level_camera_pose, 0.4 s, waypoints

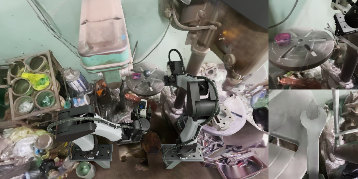R 203 804 616, -6 81 59, 99 -1 11, 12. L 36 733 393, 28 18 94, 96 1 -29, 50. Camera 817, -2 83 56, 100 3 0
R551701404494581559599499511012 L509683348528518594596501471050

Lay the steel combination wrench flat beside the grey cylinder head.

R552697400491581558599500515000
